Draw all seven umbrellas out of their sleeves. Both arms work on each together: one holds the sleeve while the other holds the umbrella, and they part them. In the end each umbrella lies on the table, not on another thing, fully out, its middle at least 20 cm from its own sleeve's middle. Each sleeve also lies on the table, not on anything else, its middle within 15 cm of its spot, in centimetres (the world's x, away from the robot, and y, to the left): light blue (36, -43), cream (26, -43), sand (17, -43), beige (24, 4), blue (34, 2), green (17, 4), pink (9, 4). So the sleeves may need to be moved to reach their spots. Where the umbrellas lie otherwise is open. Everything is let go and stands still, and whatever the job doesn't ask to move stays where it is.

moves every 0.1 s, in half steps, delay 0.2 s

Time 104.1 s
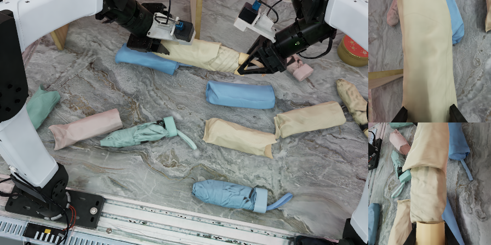C561 R531649364426567493523535591025 L495644379558580516470540413040

R625506449486514480490 L416536531498486531490
R618512456484518479490 L398546530499482535490
R597524477482526479490 L370564523498472539490
R592524480481524477490 L369566526500472541490
R590520482483524477490 L369562526500470541490
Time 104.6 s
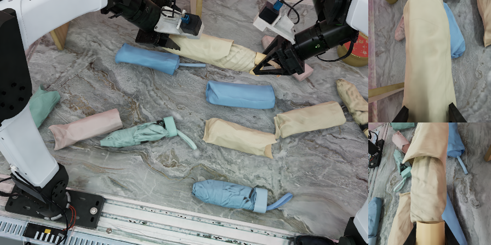C561 R538647363424564496523533592025 L500640378564576513468542415039

R582522504485532476490 L354560523498464543490
R582522504486530478490 L356560522498464543490
R584520502485530476490 L361560521496466544490
R587520499483530477490 L367558520492468544490
R581530517481540475490 L353566510490462545490
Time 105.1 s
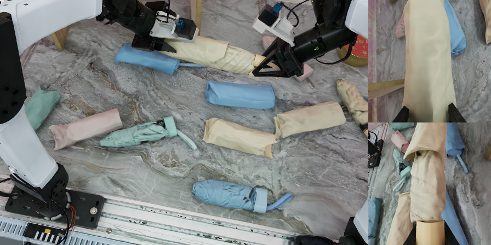C561 R537648363423564497524533591026 L498641378565574516471544415038

R582530514481540475490 L355566510490462545490
R584528512481538475490 L359564509490464545490
R583534531479548476490 L352568503488458545490
R587534530479548476490 L358568501488460545490
R589534527479546476490 L364568500486460545490
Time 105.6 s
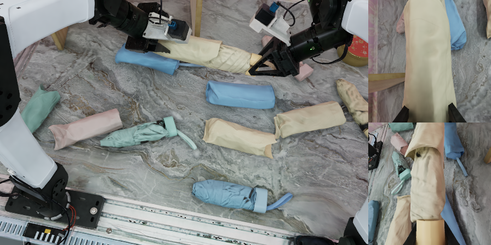C561 R535648364423563498524532592026 L494642379565574519473545415038

R588542544479554476490 L356574494485456546490
R592542543479554474490 L360574493482458544490
R593542537477552474490 L364572492482458544490
R592548555477560474490 L357576487480454545490
R598548552476558472490 L363576486478456545490
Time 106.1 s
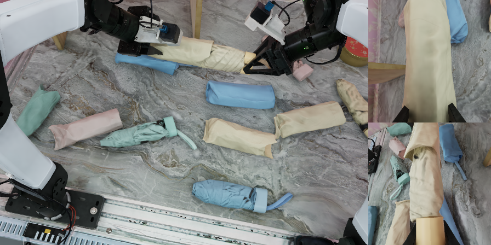C561 R532649365422562499526533591026 L489643378564573524478548415038

R599548548478556472490 L369576485478458545490
R599554566476564472490 L359582479476454545490
R603554565478564472490 L363582478474456544490
R606552563478564472490 L367580477472456544490
R608556581476574472490 L362584472472452542490
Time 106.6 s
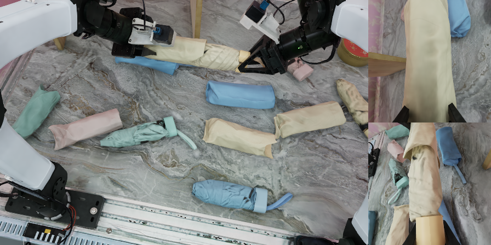C561 R529650366421562500527534590027 L485644379563572529482550415038

R613552580476574472490 L368582471472454542490
R617550577476574472490 L371580468469454541490
R629546575476574472490 L384576470467458541490
R635544573474574470490 L390574471467460539490
R635544573474574470490 L390574469465460539490
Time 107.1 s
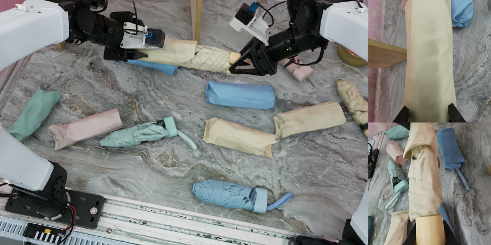C561 R525651367421561500526533591027 L480645379561572533485551416038

R636544571474574470490 L390576469465460539490
R637544573474574470490 L390576469465460539490
R637544573474574470490 L390576469465460539490
R636544571474574470490 L391576466465460539490
R636544571474574470490 L391576466465460539490
R636544571474574470490 L390576467465460539490
R636544571474574470490 L390576467465460539490
R636544571474574470490 L391576466465460539490
R500500500500500500490 L500500500500500500490
hold
R509502504 L494502501
R512504508498506498490 L492506500
R512502508498506498490 L492506500
R512504508501504494490 L492502500493498505490
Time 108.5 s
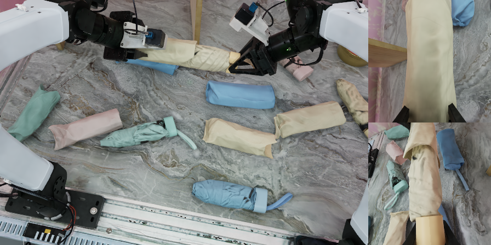C561 R525651367421561500525532591027 L480645379560572534485552416038

R512506510504502491490 L492500502489500508490
R512506510508500488490 L493498504486502511490
R514512511511498484490 L493500504482504514490
R516518507509498484490 L494510499484504511490
R515520503505500485490 L493514495487502509490
R515522501503500485490 L495518493489502506490
R514522499501500485490 L495518495491502506490
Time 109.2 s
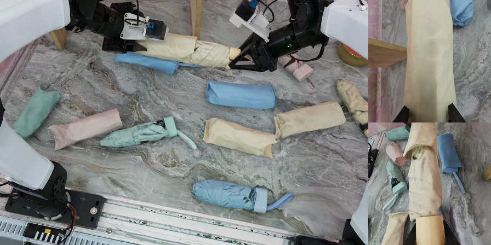C561 R525649369421561502524529593026 L480642381558575530482548414038

R514522499501500485490 L493518495491502506490
R513522502501502485490 L493518495493502505490
R513520502502502487490 L495516495493502505490
R511516502500502490490 L495512495495502505490
R511514502500502492490 L495506497
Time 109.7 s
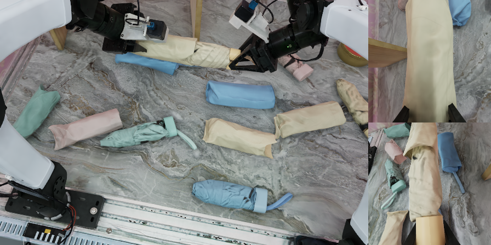C561 R525650369422562502523527593026 L480643380558577528481546413038

R511512502499504494490 L495504497
R509510502499504494490 L496502499
R509510502499504494490 L496500501
R509510502497504494490
R509508502497504496490
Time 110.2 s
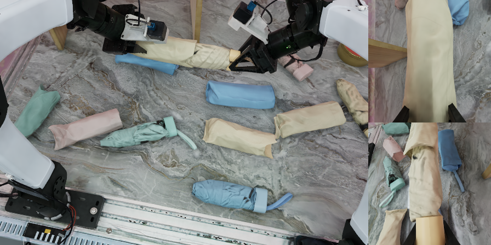C561 R525651369423564502523525594026 L480644380557578527480544413038

R509508502
R509508502
R509508502500504498490 L496502499500498498490
R511508502500504502490 L495506497499498496490
R511508502501506504490 L493506497499498494490
R513506504501506506490 L493508495496496491490
R513500506501506504490 L495506493496496491490
